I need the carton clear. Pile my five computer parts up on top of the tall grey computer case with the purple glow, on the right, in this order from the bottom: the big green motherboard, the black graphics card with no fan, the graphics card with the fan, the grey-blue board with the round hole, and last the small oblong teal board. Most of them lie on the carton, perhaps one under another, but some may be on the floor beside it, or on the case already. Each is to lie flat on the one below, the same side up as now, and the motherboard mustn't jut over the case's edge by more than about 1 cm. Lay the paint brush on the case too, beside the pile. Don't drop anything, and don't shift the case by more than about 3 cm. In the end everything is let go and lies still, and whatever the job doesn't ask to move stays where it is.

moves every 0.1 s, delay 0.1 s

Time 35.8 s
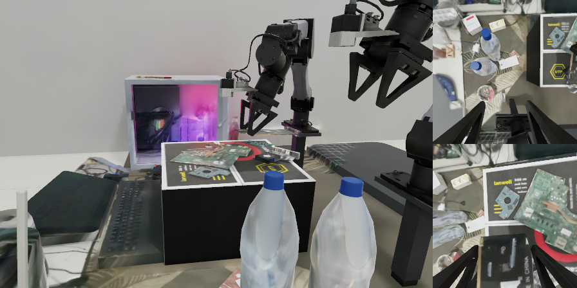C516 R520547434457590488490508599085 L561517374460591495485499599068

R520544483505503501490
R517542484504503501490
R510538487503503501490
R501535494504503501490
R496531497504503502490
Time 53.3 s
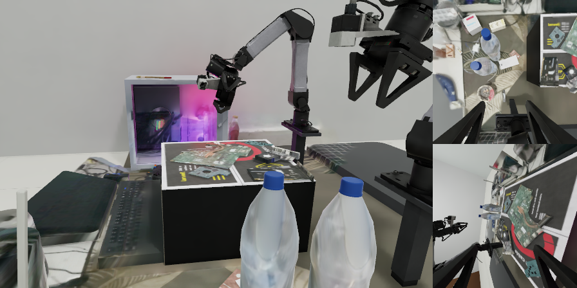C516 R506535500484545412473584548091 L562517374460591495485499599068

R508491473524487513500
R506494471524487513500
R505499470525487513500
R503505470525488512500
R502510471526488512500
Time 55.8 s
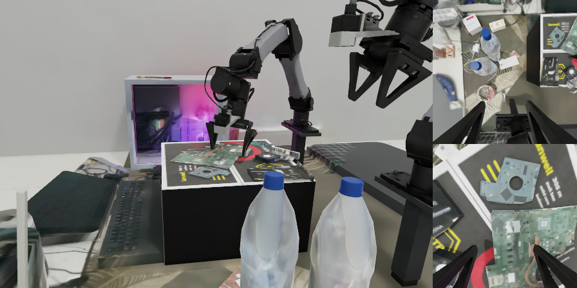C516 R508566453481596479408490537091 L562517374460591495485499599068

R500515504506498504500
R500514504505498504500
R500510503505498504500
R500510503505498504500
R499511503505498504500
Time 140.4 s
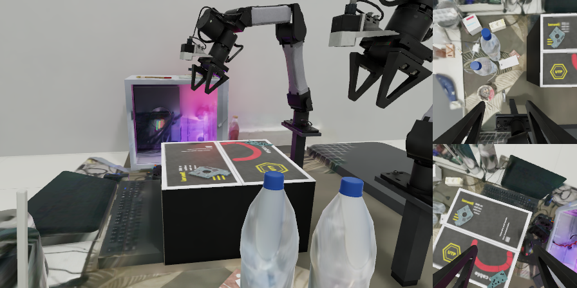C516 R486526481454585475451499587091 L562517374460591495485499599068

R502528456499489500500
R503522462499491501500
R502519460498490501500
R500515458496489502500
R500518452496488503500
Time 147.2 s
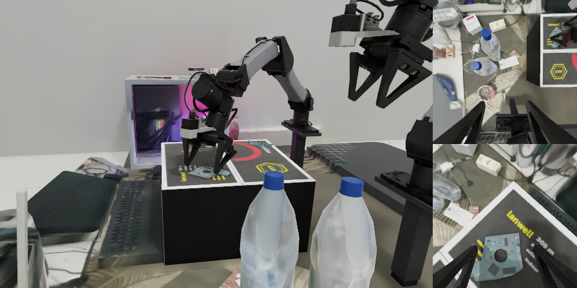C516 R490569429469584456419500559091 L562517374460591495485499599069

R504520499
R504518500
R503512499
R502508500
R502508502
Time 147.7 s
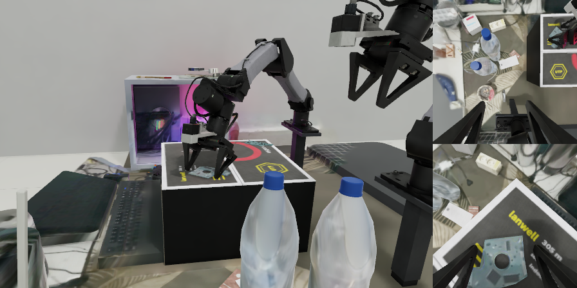C516 R490572428468584456419500558091 L562517374460591495485499599069

R503508503
R503508503
R503507503
R503507504
R503507503
R503507503502500499460
R503507503502500499460
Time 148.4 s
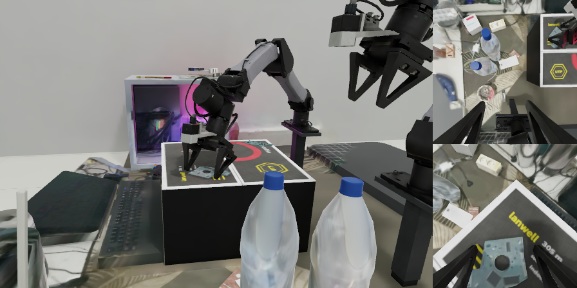C516 R490571427468583455419500558073 L562517374460591495485499599069

R504507504502500498460
R503507505502500499460
R503507505502500499460
R503507505502500499460
R503507505
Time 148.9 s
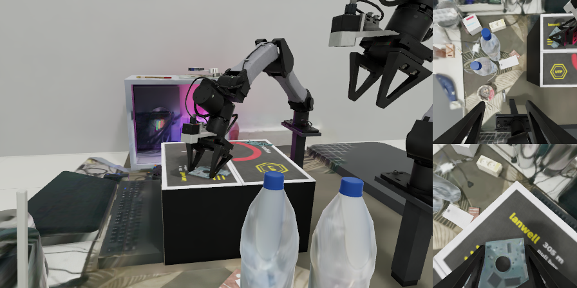C516 R490572427468583455419500558065 L562517374460591495485499599069

R503507505
R503507505
R503507505503500498490
R503507505503500498490
R503507505503500498490
R503507505503500498490
R503507505503500498490
R503495505
R503484505503500498490
R503473505
R502462504
R499457515500503501490
R495452525498507503490
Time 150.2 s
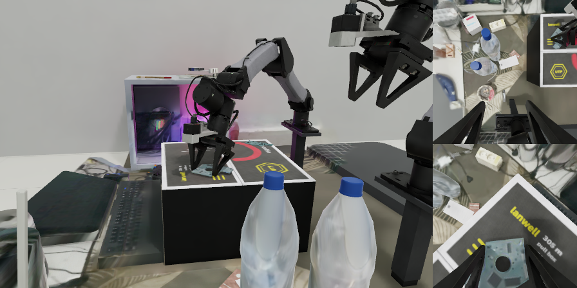C516 R492571429472587459419501559065 L562517374460591495485499599069

R493447536497510504490
R490444530496509505490
R483438530494510507490
R477432533492511509490
R478434525492509510490
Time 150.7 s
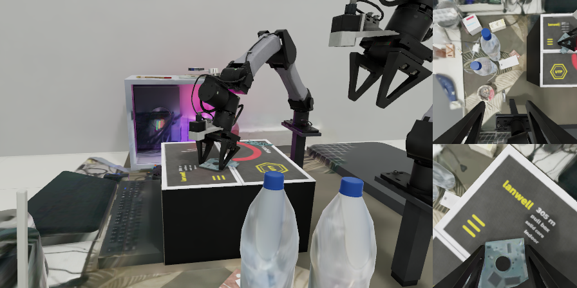C516 R496570442473590467423501564065 L562517374460591495485499599069

R475429524491510511490
R477434514490508512490
R480435523491509511490
R478433529491511511490
R477435522491509512490
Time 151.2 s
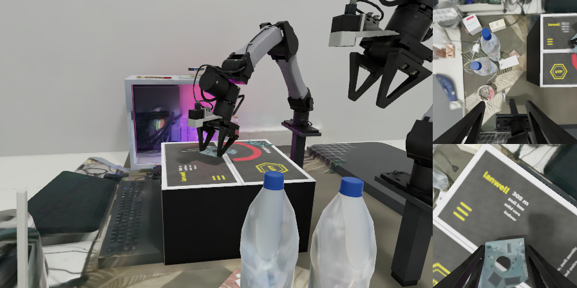C516 R496564452470590469429500571065 L562517374460591495485499599069

R476432525491510512490
R479438518491508512490
R481438526492509511490
R480435532492511511490
R480432539492512512490
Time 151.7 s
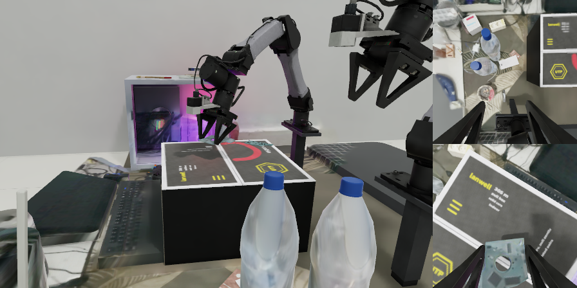C516 R493558462465589471436500576065 L562517374460591495485499599069

R481436530493510512490
R484444519493507511490
R486447522494508510490
R488446533495510509490
R486439545495512510490
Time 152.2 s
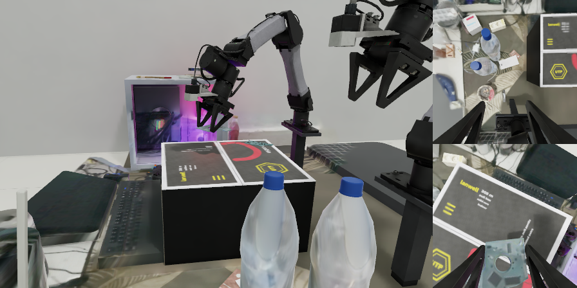C516 R492552470461588473442499582065 L562517374460591495485499599069

R485439536495510510490
R488446524495507510490
R492450526496507509490
R493449536496509508490
R492442546496512509490
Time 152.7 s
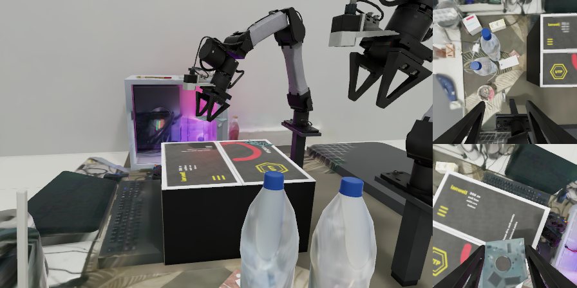C516 R490545480457587476449499586065 L562517374460591495485499599069

R490443540496511510490
R491443540496511510490
R494447541497510509490
R495447548497511508490
R495450541497510508490
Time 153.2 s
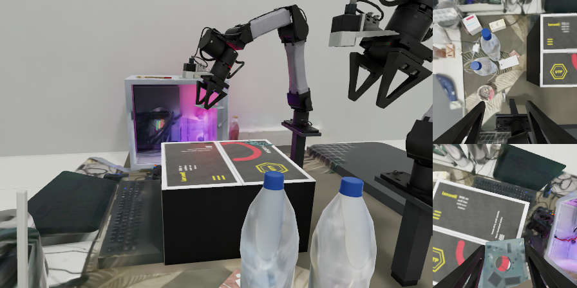C516 R487537494453586481460499592065 L562517374460591495485499599069

R496449540497510509490
R498449541498510509490
R498446548498511509490
R498448541498510509490
R498447541498510510490
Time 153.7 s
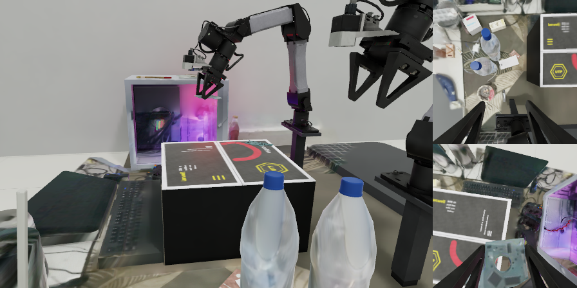C516 R486531508450586487472498596065 L562517374460591495485499599069

R498445541498509510490
R496440547498511511490
R496441539497509512490
R497439537498508512490
R499439539498508512490
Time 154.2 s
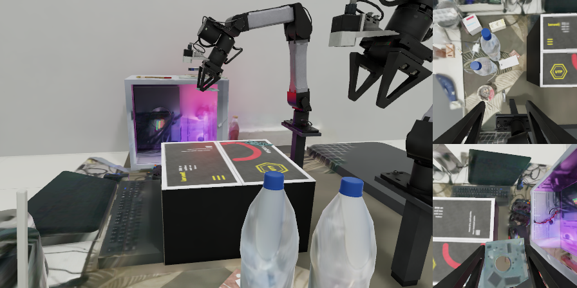C516 R485526521450586493482498598065 L562517374460591495485499599069

R498437546498510512490
R499441538498508512490
R501440536499507512490
R502440536499506512490
R502438543499508512490
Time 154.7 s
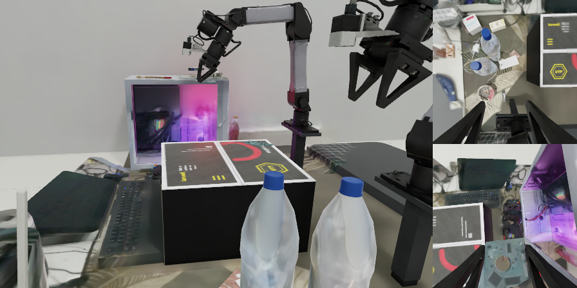C516 R483519534448585499495498600065 L562517374460591495485499599069

R503443537499506512490
R505444535500505511490
R506445535500505510490
R504441542500507511490
R504448535500505510490
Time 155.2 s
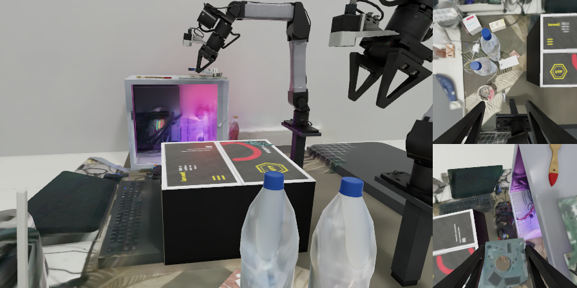C516 R481509549445583506508498600065 L562517374460591495485499599069

R505455533501505509490
R505460533501505507490
R503458540501506507490
R503461534501505507490
R504461533501505507490
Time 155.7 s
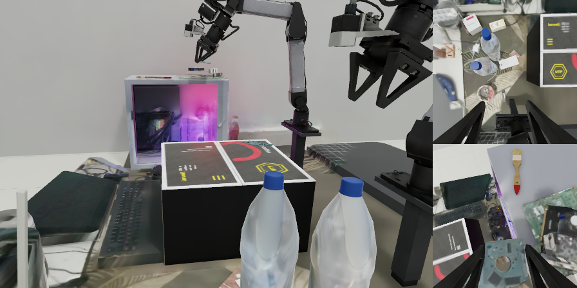C516 R480502564444582513520498598065 L562517374460591495485499599069

R505462534501505507490
R504459541501506508490
R506463534501505508490
R507465533501505507490
R506466534501505507490
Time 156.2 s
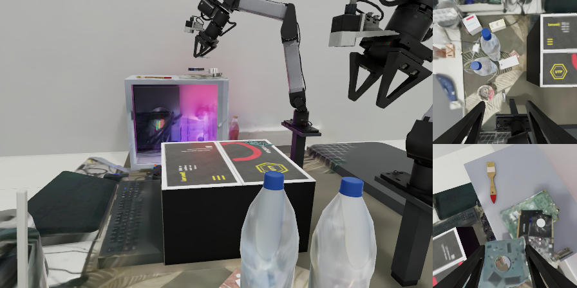C516 R479498577446582518530499595065 L562517374460591495485499599069

R504465541502507508490
R506468534502506507490
R507478531502505507490
R507486531503506507490
R506491536503507507490
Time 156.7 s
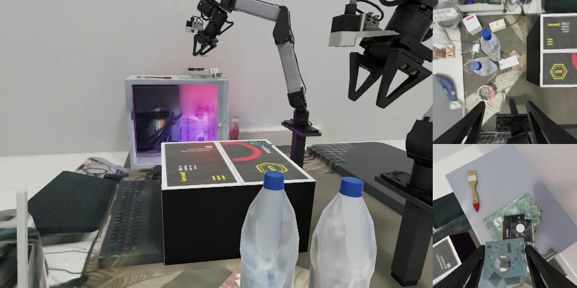C516 R479498590448582523540500592065 L562517374460591495485499599069

R503496536503507507490
R498495531503505508490
R496493523503504508490
R496493516503502507490
R497490511503501506490
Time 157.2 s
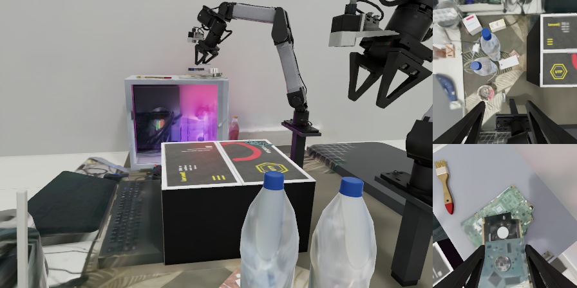C516 R480508599454585525547500588065 L562517374460591495485499599069

R498488509503500506490
R499483509503500507490
R499485508503500506490
R500488508502501505490
R500490508502501505490
R500493508502500504490
R500496508501500503490
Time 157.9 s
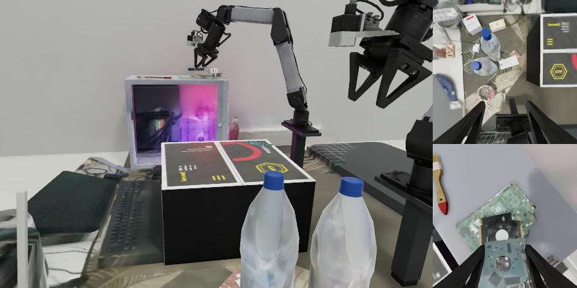C516 R480510599454585525547500588065 L562517374460591495485499599069

R500498508
R500498508
R500498508
R500498508
R500498508
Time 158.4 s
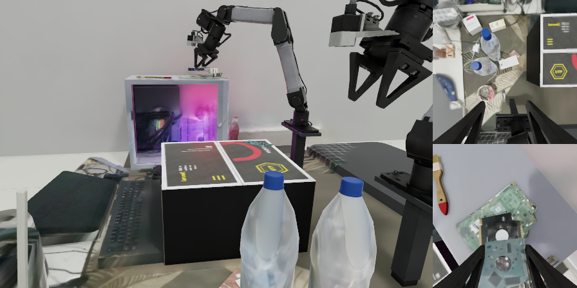C516 R480510599454585525547500588065 L562517374460591495485499599069

R500498508
R501498508
R500498508
R500498508
R500495508
R501491508
R501491508501501502514
R500491508501501502507
R501491508501501502505
R503486507
R505476506502500505500
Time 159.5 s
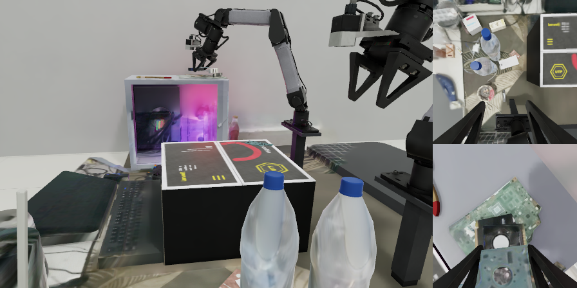C516 R479514599457587524547500588071 L562517374460591495485499599069

R506475505502500505500
R505476505502500505500
R504477503502500505519
R503480499502499504519
R502470498503499506511
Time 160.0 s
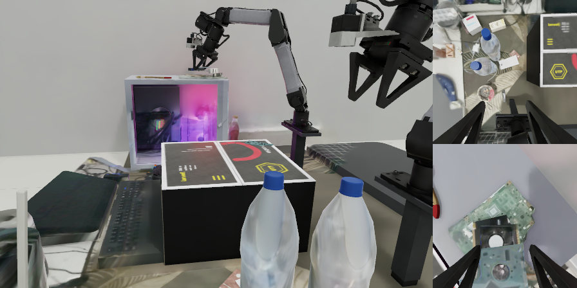C516 R479512601456586525549500587089 L562517374460591495485499599069

R502461498505499509500
R501452498506498512500
R502450497506498513500
R508458484505499510481
R515469471503499506481
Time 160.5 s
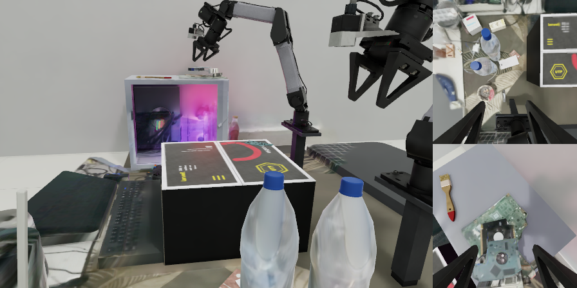C516 R480500601448580529549500587081 L562517374460591495485499599069

R521478461502499503489
R516488468
R517495469
R519499470500504499500
R523500463500504498500
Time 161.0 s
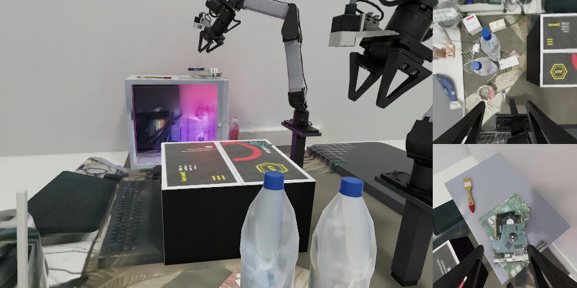C516 R486494589445579527546501589071 L562517374460591495485499599069

R524500459501504500500
R526503461501504500500
R527509464501505500500
R517505479502505501500
R515510480502506501500
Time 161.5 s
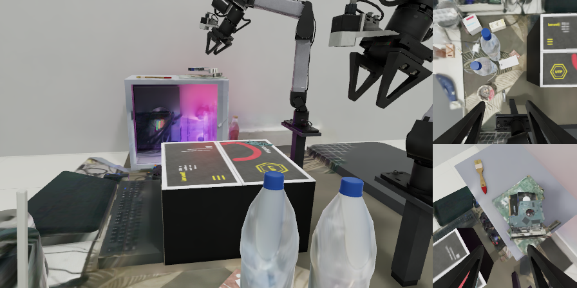C516 R495496572446581525545502590071 L562517374460591495485499599069

R515512478502506501500
R518517470502505501500
R511508480502505503500
R510508483502506504500
R510511482502506505500
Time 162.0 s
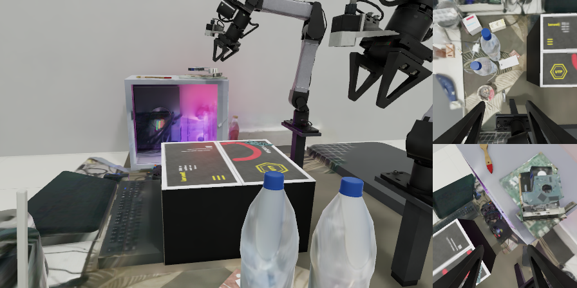C516 R502502562450583526546500589071 L562517374460591495485499599069

R515518473502505504500
R509511481502504505500
R508510483502506506500
R508513482502506506500
R512520474502505504500
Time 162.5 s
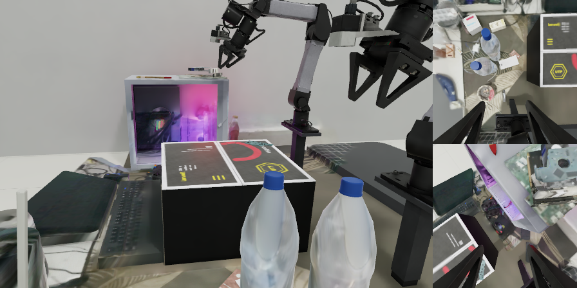C516 R508510551452583526546499589071 L562517374460591495485499599069

R508513482502505505500
R507513485502506505500
R509515483502507506500
R513521476502505505500
R508514484501505505500
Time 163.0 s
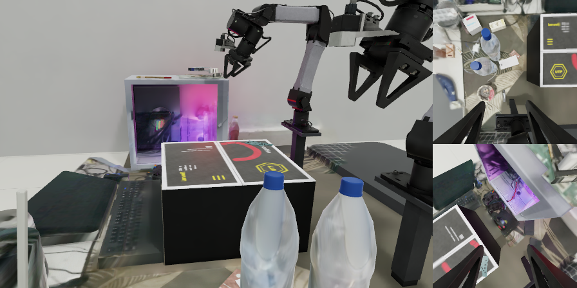C516 R513519540453584526546498589071 L562517374460591495485499599069

R507515486501506506500
R508516483501507506500
R513524476502505505500
R509516484502505505500
R508519486502506505500
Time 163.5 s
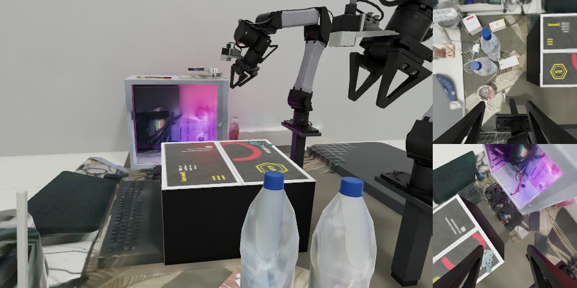C516 R519527531453585525546499589071 L562517374460591495485499599069

R508522483502506505500
R512529476503505503500
R508523484503505503500
R507523485503506503500
R509524484502506504500
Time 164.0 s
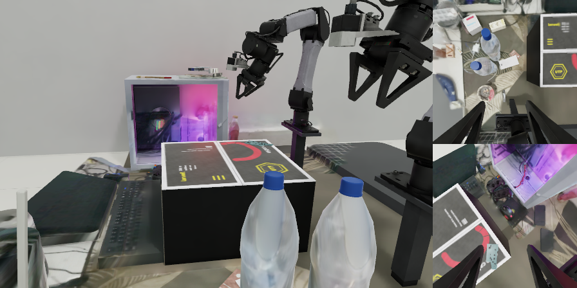C516 R523534522454585526549500587071 L562517374460591495485499599069

R513530477503504503500
R510524485503504503500
R509523486503504504500
R510524484503505504500
R513529480503503503500
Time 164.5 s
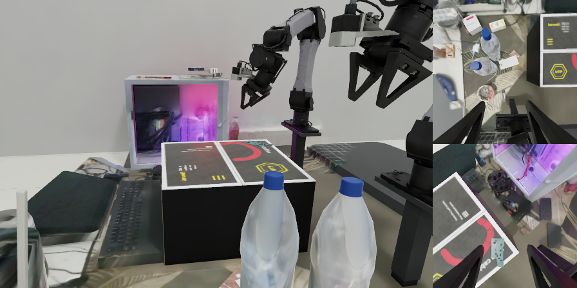C516 R528543512455585526550501587071 L562517374460591495485499599069

R511524486504503503500
R508520491503504504500
R507517492503504504500
R507517492504503503500
R507516494504502503500
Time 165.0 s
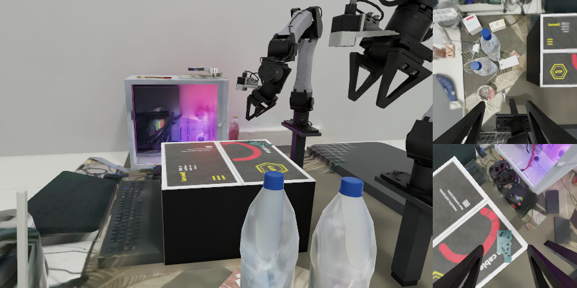C516 R532551505456586526551500586071 L562517374460591495485499599069

R505512496504502504500
R504510497503501504500
R503509498504501503500
R503509499504501503500
R503509499504501503500
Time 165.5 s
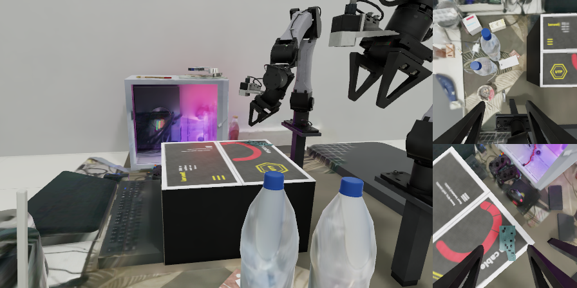C516 R534554502456586527553501585071 L562517374460591495485499599069

R503508498504500503500
R502506500504500503500
R501504501504500503500
R500502502504500503500
R500502503504500503500
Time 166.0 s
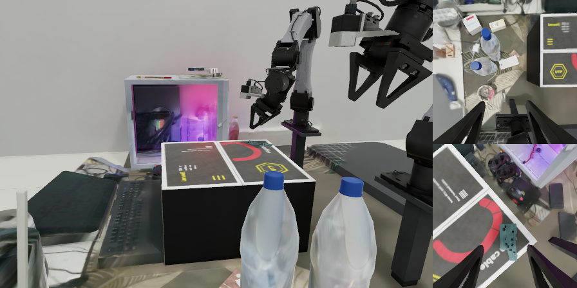C516 R534556501456586527553501585071 L562517374460591495485499599069

R500502503504500503500
R500502503504499503500
R500501503504499503500
R499500504503500503500
R500501504
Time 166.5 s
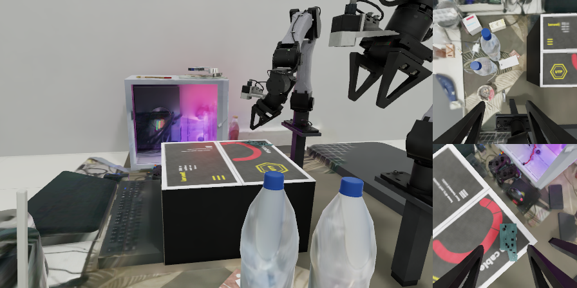C516 R535556500454584528553500585071 L562517374460591495485499599069

R500501504
R501502503
R502502503
R502502502
R502502502
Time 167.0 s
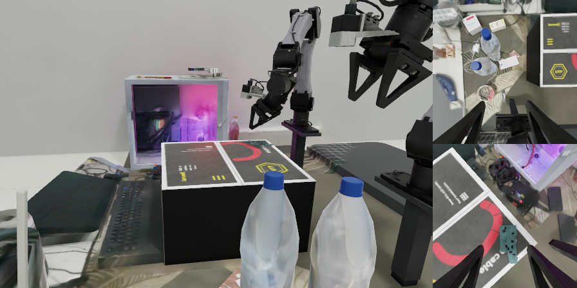C516 R534556501453583529553500585071 L562517374460591495485499599069

hold
hold
hold
hold
R502512500500499499500
R503523501
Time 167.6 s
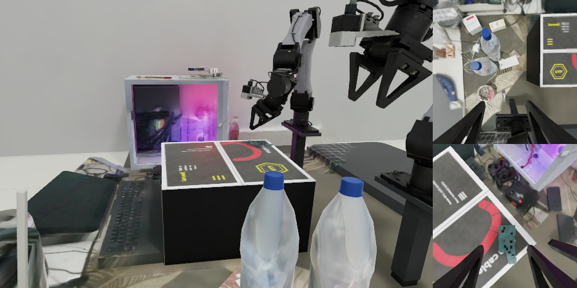C516 R535557501453583530553499585071 L562517374460591495485499599069

R503528500500498499500
R500526497
R498520493497498501500
R497516492496498501500
R498512493497498501500
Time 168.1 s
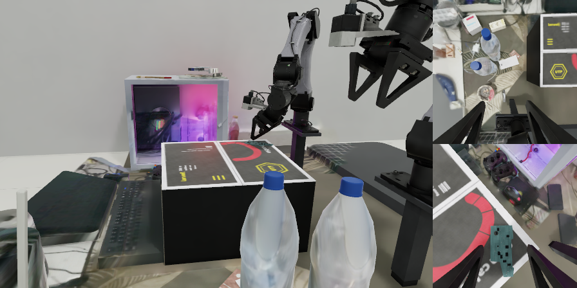C516 R536567503454583531553497585071 L562517374460591495485499599069

R498509494497498501500
R498509494
R498508495
R498508496
R499509496
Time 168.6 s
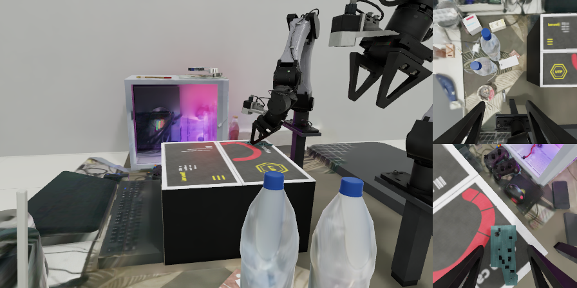C516 R536570503453583529553500585071 L562517374460591495485499599069

R499508497
R499506497
R499504497
R500504498
R500504498
